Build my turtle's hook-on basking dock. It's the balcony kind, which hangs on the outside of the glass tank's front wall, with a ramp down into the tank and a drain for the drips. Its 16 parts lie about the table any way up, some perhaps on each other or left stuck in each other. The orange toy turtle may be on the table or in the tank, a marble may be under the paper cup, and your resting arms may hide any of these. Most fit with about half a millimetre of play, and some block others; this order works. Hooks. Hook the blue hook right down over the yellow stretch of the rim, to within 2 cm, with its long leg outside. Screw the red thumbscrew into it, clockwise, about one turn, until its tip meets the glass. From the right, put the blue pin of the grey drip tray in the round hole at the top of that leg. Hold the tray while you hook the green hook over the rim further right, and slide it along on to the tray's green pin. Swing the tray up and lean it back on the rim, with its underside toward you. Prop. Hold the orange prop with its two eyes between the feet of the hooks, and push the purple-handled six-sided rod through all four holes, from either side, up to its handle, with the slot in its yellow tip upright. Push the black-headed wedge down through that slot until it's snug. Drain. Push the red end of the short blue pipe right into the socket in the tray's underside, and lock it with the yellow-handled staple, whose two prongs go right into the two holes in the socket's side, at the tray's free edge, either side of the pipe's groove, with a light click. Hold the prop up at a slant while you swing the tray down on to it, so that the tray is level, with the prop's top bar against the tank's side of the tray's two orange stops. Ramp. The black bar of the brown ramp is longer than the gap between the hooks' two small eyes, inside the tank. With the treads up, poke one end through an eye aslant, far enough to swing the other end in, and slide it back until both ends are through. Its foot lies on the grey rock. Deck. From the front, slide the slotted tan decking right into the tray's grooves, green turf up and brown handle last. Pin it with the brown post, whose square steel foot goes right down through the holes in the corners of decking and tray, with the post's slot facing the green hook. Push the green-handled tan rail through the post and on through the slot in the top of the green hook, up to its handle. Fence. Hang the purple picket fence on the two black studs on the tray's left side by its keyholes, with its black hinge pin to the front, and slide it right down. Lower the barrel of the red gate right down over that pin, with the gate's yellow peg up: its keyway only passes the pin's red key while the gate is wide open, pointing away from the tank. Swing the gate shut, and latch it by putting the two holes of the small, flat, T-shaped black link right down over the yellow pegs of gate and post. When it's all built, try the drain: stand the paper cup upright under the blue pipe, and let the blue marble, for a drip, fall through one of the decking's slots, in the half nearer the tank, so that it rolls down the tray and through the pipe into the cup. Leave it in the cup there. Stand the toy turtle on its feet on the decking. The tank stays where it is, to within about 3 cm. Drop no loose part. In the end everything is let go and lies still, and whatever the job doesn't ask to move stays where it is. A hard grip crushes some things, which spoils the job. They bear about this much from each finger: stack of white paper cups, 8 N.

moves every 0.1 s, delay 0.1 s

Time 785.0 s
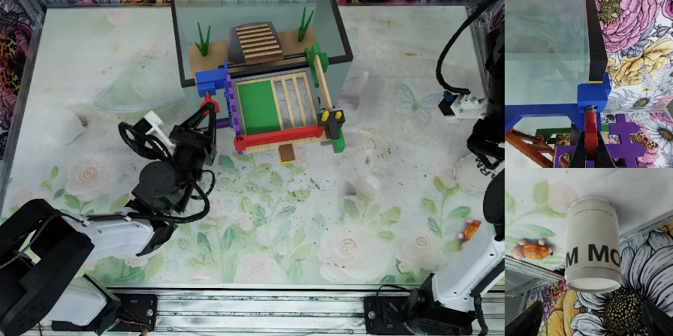C571 R615679316538587467565500576094 L477665333536494593497400495008

L500501500499500501492
L500501500500500501492
hold
hold
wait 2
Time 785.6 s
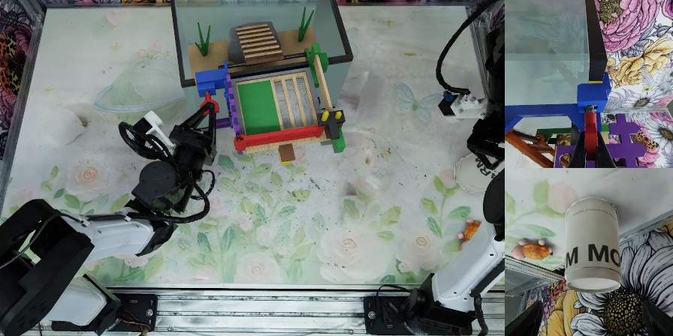C571 R615679316538587467565500576094 L477665333536494593497400495009

L500501500498500507492
L500501500497500513492
L500501500496500518492
L500502501496500521492
L500502501496499523492
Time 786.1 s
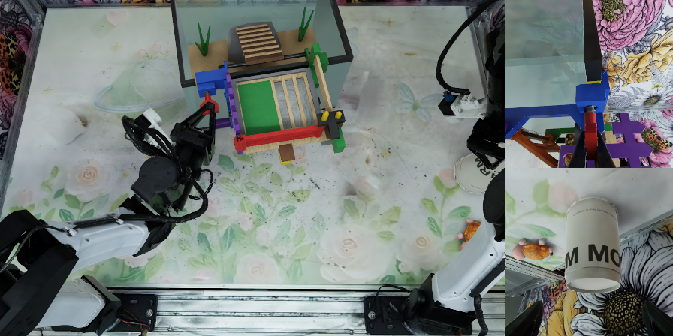C571 R615679316538587467565500576094 L477665333536502593511401498009

L500502501496499524492
L499502501496499525492
L500502501496500526492
L500502501496499527492
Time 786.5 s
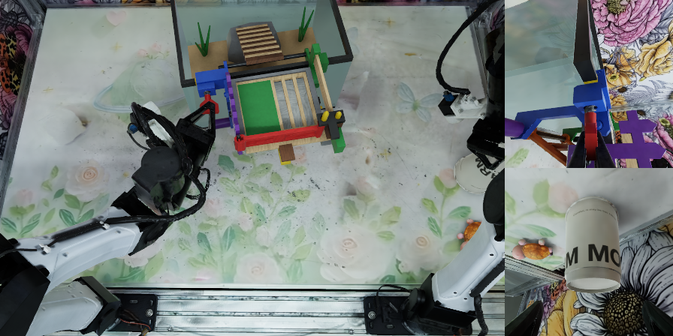C571 R615679316538587467565500576094 L477665333535514593530405503008

L499502501497499528492
L499502501499500522492
L499502501500500516492
L500501501501500512492
